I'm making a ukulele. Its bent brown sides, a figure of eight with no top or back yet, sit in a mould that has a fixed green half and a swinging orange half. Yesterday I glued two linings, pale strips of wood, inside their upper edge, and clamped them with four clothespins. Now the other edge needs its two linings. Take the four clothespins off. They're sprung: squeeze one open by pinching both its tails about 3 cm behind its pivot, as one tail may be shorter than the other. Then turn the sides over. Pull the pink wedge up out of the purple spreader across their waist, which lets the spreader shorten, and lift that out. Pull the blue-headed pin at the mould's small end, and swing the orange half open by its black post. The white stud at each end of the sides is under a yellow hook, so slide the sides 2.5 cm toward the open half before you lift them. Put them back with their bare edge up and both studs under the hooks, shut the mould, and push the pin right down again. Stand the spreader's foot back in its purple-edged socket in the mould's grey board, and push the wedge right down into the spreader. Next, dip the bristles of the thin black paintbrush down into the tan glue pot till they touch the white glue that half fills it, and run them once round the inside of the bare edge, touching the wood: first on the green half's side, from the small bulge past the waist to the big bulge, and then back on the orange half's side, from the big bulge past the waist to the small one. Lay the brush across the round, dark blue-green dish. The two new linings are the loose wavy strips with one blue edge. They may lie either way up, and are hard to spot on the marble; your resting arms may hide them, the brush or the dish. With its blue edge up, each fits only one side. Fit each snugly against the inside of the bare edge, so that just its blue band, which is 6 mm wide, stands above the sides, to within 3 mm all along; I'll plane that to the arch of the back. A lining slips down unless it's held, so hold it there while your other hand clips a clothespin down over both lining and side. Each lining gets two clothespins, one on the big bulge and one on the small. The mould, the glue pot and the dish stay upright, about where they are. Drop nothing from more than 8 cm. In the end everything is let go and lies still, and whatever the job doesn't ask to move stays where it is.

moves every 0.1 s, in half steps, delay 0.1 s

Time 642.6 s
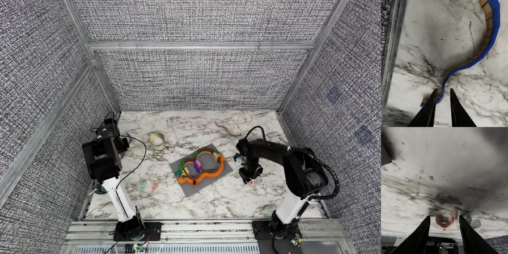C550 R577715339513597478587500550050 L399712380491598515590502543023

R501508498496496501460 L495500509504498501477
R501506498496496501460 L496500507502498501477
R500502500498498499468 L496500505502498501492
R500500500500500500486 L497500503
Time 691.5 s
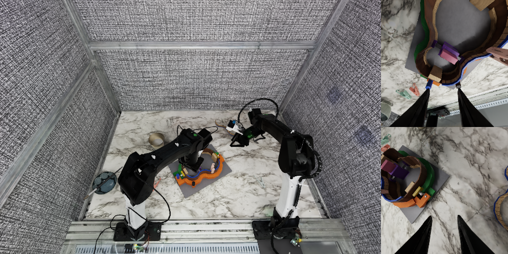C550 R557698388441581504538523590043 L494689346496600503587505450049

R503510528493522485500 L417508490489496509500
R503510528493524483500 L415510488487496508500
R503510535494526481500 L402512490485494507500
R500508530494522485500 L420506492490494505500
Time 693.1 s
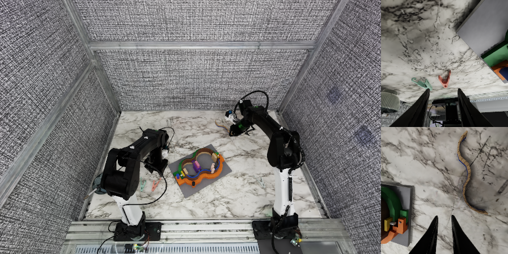C550 R560701406471594518582515556022 L454703344491597479593500463049

R504504544507538486500 L493500489
R507502542508538488500 L493500489
R507502541508536488500 L494500492
R503500546510534489500 L496496494
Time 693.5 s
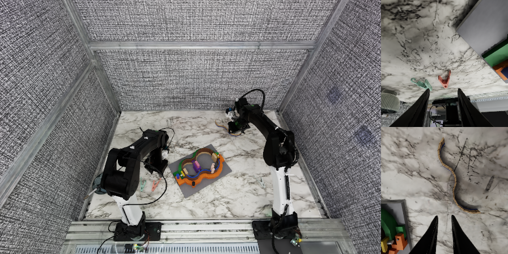C550 R561702411481595523592509539022 L454703343491597477593500462049

R500498536510526491500 L499496497
R499500527509522492500 L500496500
R499498527509520492500
R500498532511522493500
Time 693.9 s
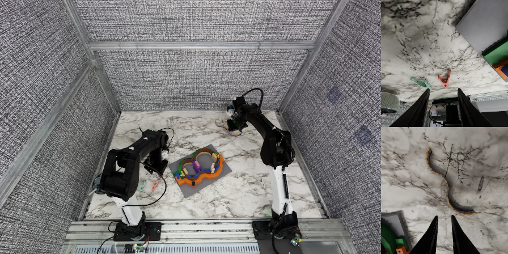C550 R561702414487596526596505528022 L454703342491597478593500462049

R498498535513522494500
R497498533513522494500
R496496530512516496500
R495494526512510496500
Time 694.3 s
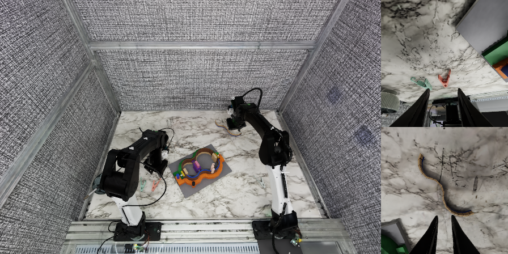C550 R561702417492595529598503519022 L454703342491597478593500462049

R495494520510506497500
R495494520510504497500
R494494519510502497500
R494496517510502497500
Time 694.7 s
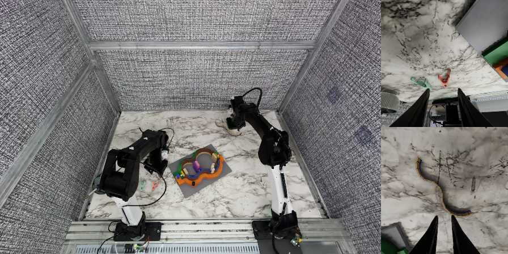C550 R562702418493595530599502517022 L454703342491597478593500462049

R493498514507500498500
R494498513506500500500
R497500508
R500500506
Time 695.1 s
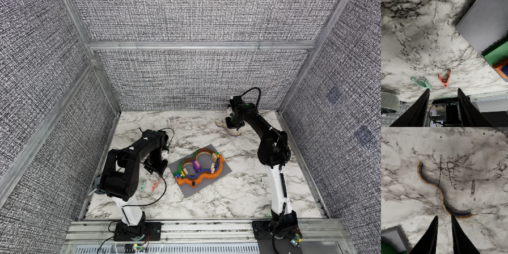C550 R561702419494594533599501517022 L454703342491597478593500462049

hold
hold
hold
R503502497
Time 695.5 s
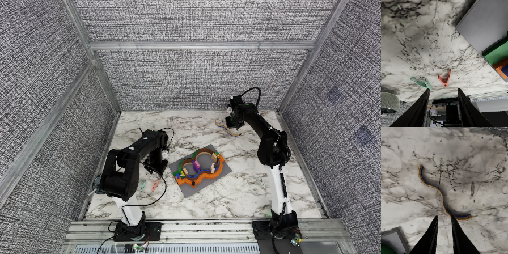C550 R560702420494594534599501517022 L454703342491597478593500462049

hold
hold
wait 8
L497528490497490501500
L493556483497482501500
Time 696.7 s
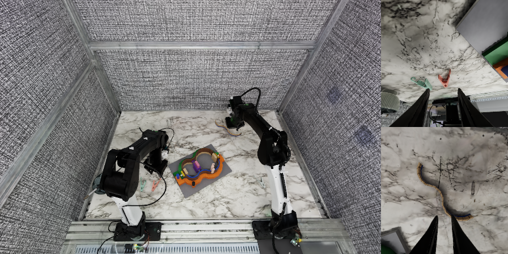C550 R561702420494594533599501517022 L454703342491597478593500462049

L493566478497478501500
L495566484500482500500
L498560495505486498500
L501542503505492498500
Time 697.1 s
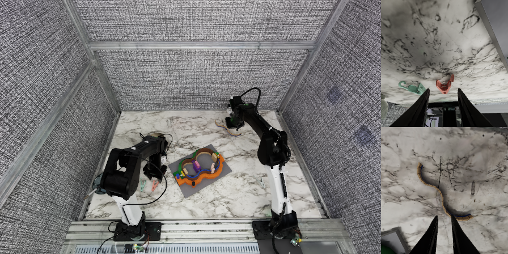C550 R561702420494594533599501517022 L452712338490596475595502469049

L501528504505494498500
L503516510503494497500
L501512504503496497500
L500510500
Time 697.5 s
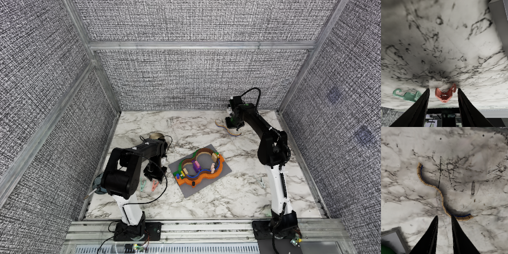C550 R561702420494594533599501517022 L452714338491597477595502470049

L501510498
L501508498
L503504499499496497460
L503502499498498499460
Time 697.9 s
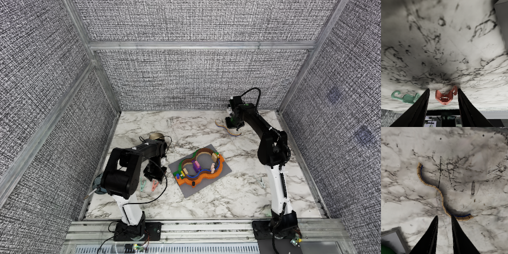C550 R561702420494594533599501517022 L452715338492597477596501471032

L501502498498498499468
L501502498500500500487
L501502498500500500489
L501500498500500500489
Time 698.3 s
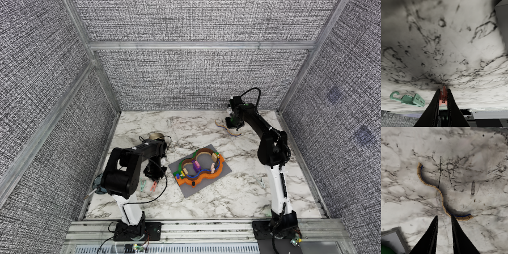C550 R561702420494594533599501517022 L452715338492597477596501472012

L501502498500500500489
L501466498
L501430498
L500432500
L501442504
L500462500
L499474496
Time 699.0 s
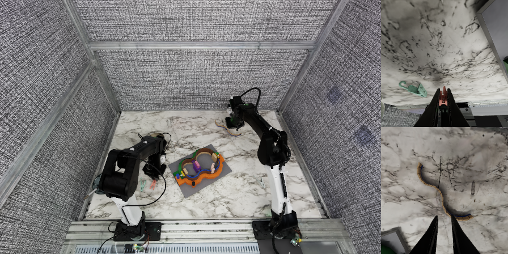C550 R561702420494594533599501517022 L452709338492597476596501472012

L500478500
L501478504
L500480506
L502484507
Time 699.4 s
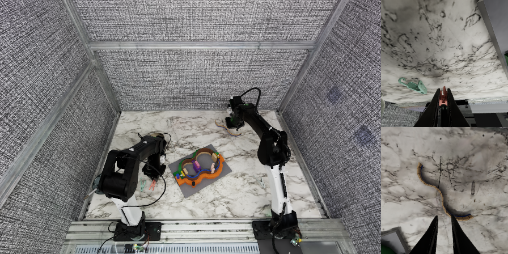C550 R561702420494594533599501517022 L452708338492597476596501472012

L501492503
hold
hold
hold
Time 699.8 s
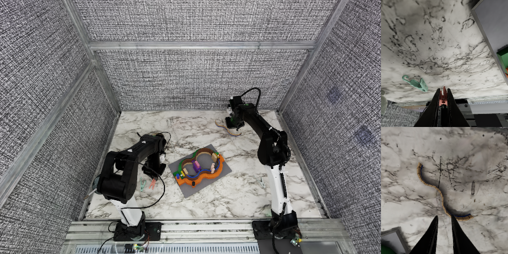C550 R561702420494594533599501517022 L452706338492597477596501472012

hold
L517482506506504487490
L533462509515506474490
L546452514523510464490
L554450516528514457490
L556460515528516457490
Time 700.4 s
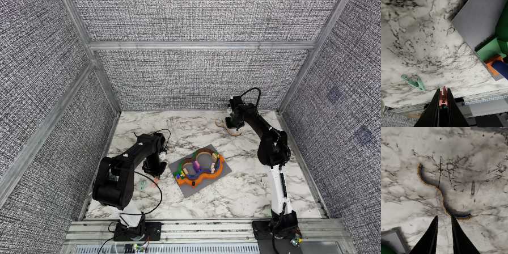C550 R561702420494594533599501517022 L457700339505599487595491469012

L557470518528518455490
L556474515528520457490
L556476515530520455490
L557474518532522456490
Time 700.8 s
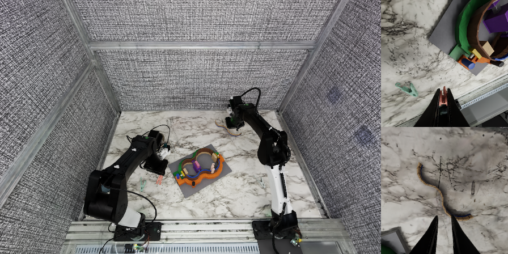C550 R561702420494594533599501517022 L465694340525597498589477460012

L557472519534522457490
L558470522536524457490
L558470522536526457490
L556470521538526458490
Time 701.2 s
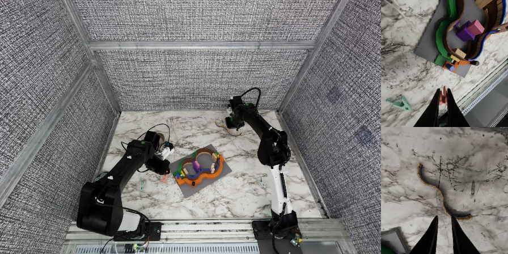C550 R561702420494594533599501517022 L472690341543590509579467448012

L554468521540528459490
L555466519541528459490
L553464518544530458490
L554464516546530459490
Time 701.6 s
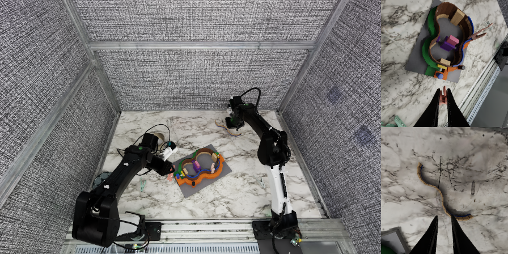C550 R561702420494594533599501517022 L478686342559579516566464434012

L552462516545530461490
L550460513547530461490
L550458513549532462490
L549460506551532463490
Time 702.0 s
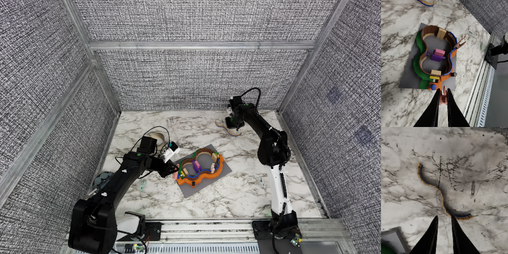C550 R561702420494594533599501517022 L484682342573565520552466422012

L547462504551534463490
L546462501553534463490
L544462500552534465490
L544464496554536466490
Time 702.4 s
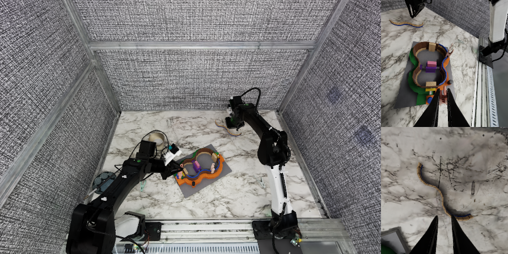C550 R561702420494594533599501517022 L489680341584549521537474411012

L542464493556536466490
L542474489556536466490
L541484486555534468490
L541496491544528475490
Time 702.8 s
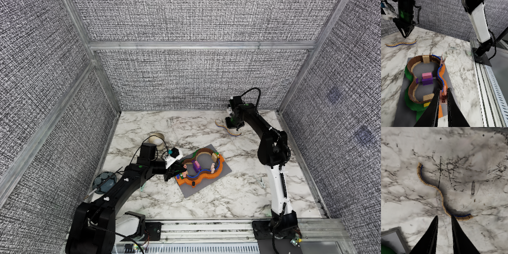C550 R561702420494594533599501517022 L494678339592534517522488403012

L540502499534520482490
L536502506528514486490
L523496506521508488490
L520498505516506491490
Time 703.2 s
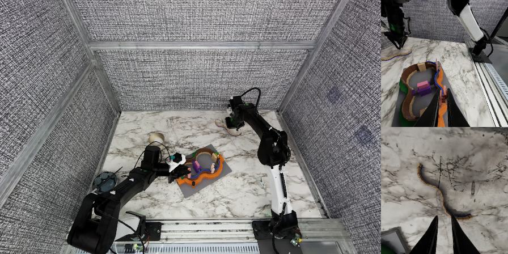C550 R561702420494594533599501517022 L498680339595528513515497401012

L518502504513504494490
L520508503508504494490
L518514502506502496490
L518514504508500496490
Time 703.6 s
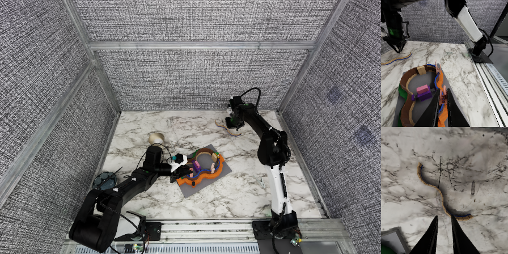C550 R561702420494594533599501517022 L501681339596526512513499401012

L515512505508500496490
L513508506508500496490
L508504507508500496490
L505502504507500498490
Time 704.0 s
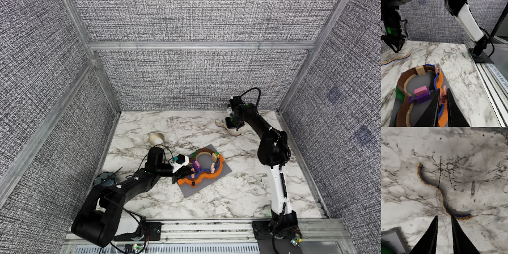C550 R561702420494594533599501517022 L502682340596525513513499401012

L504504501507500498490
L504504501507500498490
L504504501507500498490
L504502501
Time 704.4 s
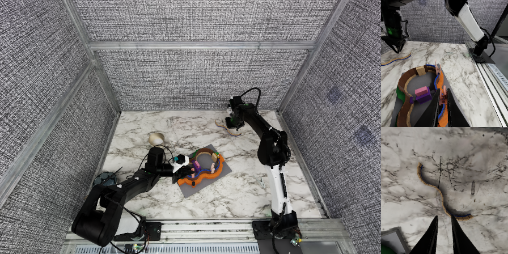C550 R561702420494594533599501517022 L502682339596525513513500401012

L503500503
L503498503
hold
hold
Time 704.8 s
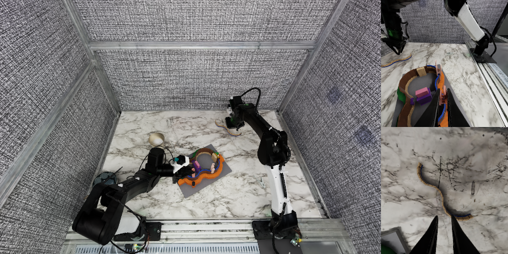C550 R561702420494594533599501517022 L503682340596524514513503401012

hold
hold
L499506497
L499512497
L501516498498502499490
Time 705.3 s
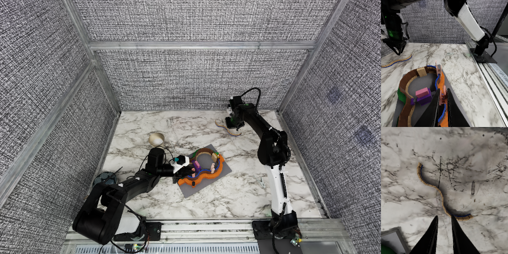C550 R561702420494594533599501517022 L503683340596524514513502401012

L501516498
L503512499
L501508498
L502506501
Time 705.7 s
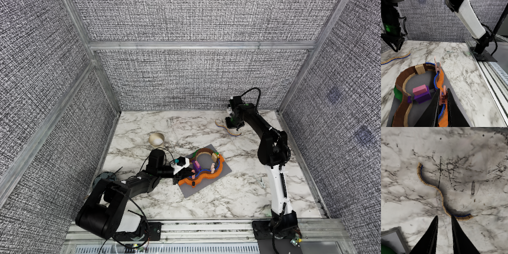C550 R561702420494594533599501517022 L503686340596525513513501401012

L502508501
L500508500
L501508498
hold
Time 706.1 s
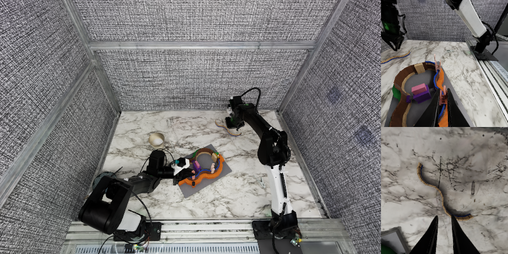C550 R561702420494594533599501517022 L503688340596524513513501401012

hold
L501500496
L501502492
L501508492
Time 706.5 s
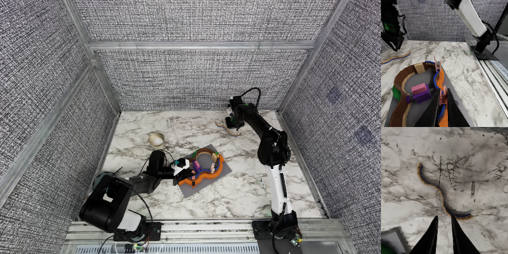C550 R561702420494594533599501517022 L503689339596524513513502401012

L501508496
L502510501
L502510501
L500506500
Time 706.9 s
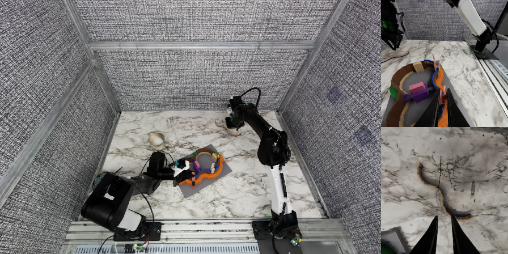C550 R561702420494594533599501517022 L503691339596524513513502401012

hold
hold
hold
hold
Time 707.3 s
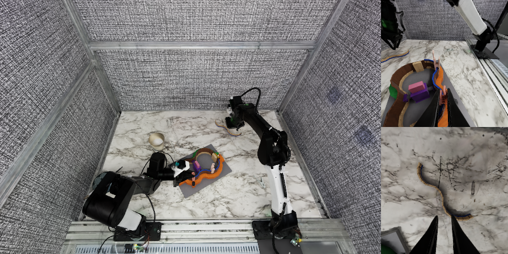C550 R561702420494594533599501517022 L503691339596524513513502401012

hold
L501500498499500497533
L501500498499500497533
L501500498498500499524
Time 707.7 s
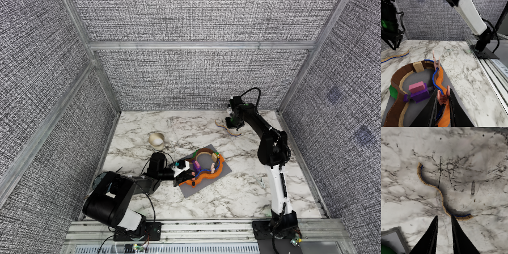C550 R561702420494594533599501517022 L503691339596523513513502401042

hold
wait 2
L482490498
L463482496
L452476492
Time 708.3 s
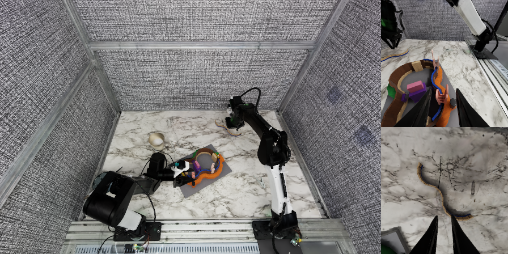C550 R561702420494594533599501517022 L501690338596523513513500401043

L449476493
L460488486494496511500
L467496485490488518500
L476504483486478527500
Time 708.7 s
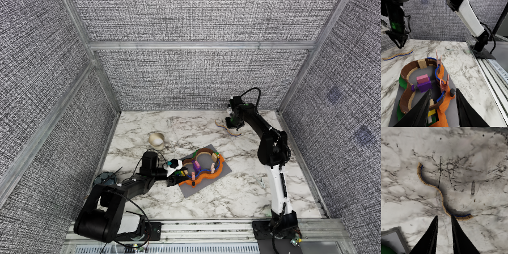C550 R561702420494594533599501517022 L494687337596525515516500401043

L476516490483466532500
L475528493479458535500
L472534495478452535500
L463540496476446532500
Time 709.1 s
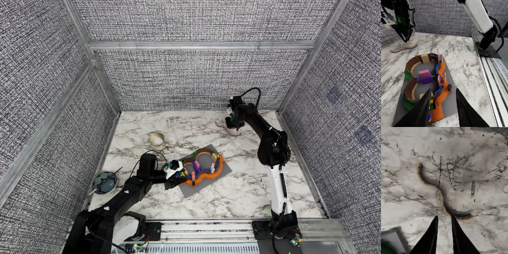C550 R561702420494594533599501517022 L492685335589537528530501404043

L456542498476440532500
L451540500480440527500
L453536503484442522500
L451536507487448519500
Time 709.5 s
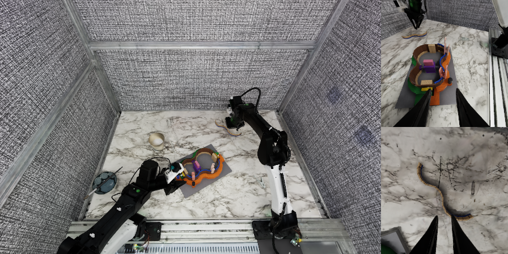C550 R561702420494594533599501517022 L488687332576548544550500413043

L455532508490452516500
L456526510494456513500
L459520507496460511500
L461516508497460509500
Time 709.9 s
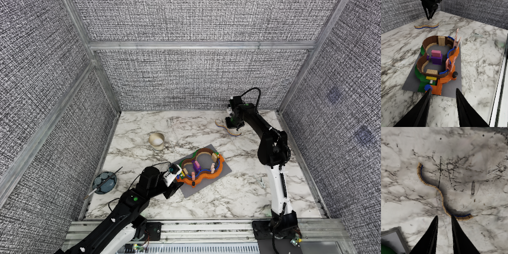C550 R561702420494594533599501517022 L484690331565553555564500423043

L468514508497468508500
L471514509497476508500
L475516511497482508500
L480512508500488506500
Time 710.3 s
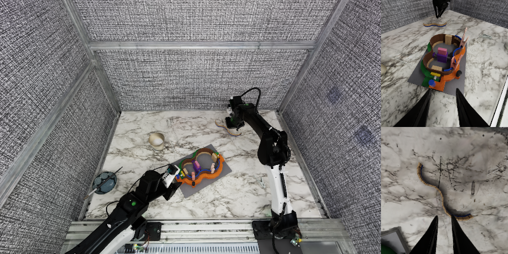C550 R561702420494594533599501517022 L482690331559554560571501430043

L485508507501490504500
L487506506501492504500
L490504505501494503500
L494502504
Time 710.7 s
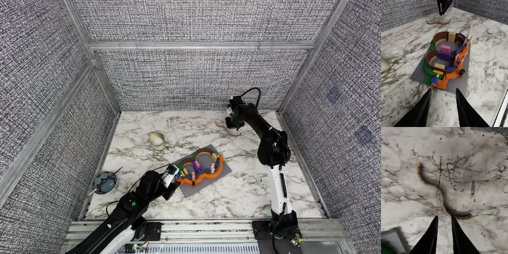C550 R561702420494594533599501517022 L481691332556555562573502432043

hold
hold
hold
hold
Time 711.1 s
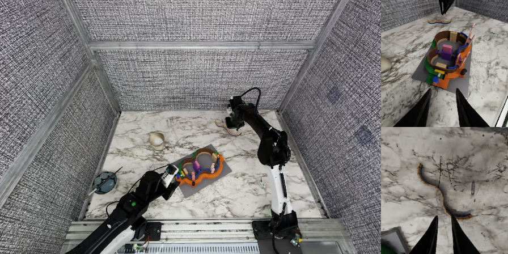C550 R561702420494594533599501517022 L480691332555555563574502433043

R492526512 L511486510510512501500
R486554523500502500500 L519474519518522504500
R486560527 L523472520520524503500
R487574532 L531456527528532503500
R488584528 L540436533538538500500
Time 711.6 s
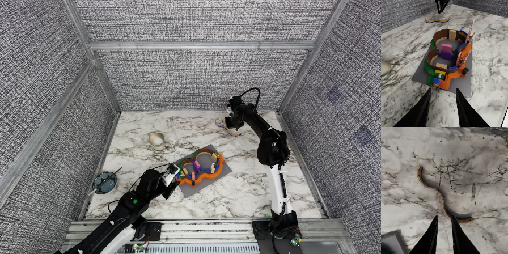C550 R560705422493594534599501517022 L481692334558555560569507428043

R490570522 L543426540546542501500
R492552516 L545418543551546500500
R493536514 L545418541555548500500
R493528514 L545416541557546501500
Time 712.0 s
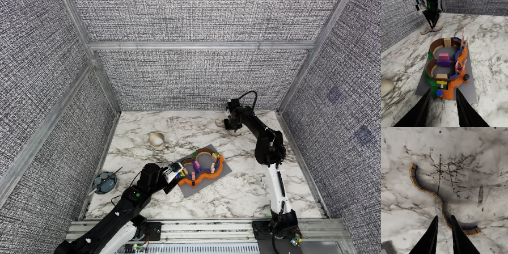C550 R560710423494594533599501517022 L485687339566549557555520419043

R494530513 L544418538559546501500
R494532511 L542420538561544502500
R496532505498502499478 L537420540561542500500
R497526501496502499478 L536422538563542501500
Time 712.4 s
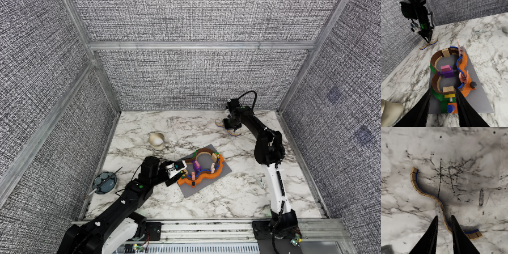C550 R559712424493594534599501516008 L490682345575540553539538416043

R500512500498502499492 L534424537563540502500
R500508500 L533426534563540502500
R497478490497502503500 L529430531561536502479
R492448487496504507500 L526436530557534501479
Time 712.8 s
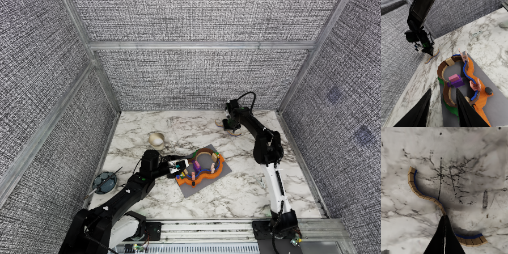C550 R558712425493594534599501515000 L493676351582530548525558422035

R489432483495506509500 L522444522551530500487
R476430471493510521500 L521446524552528501500
R464444450487516532500 L521446526554530502500
R456450432481520542500 L521446531558530503500
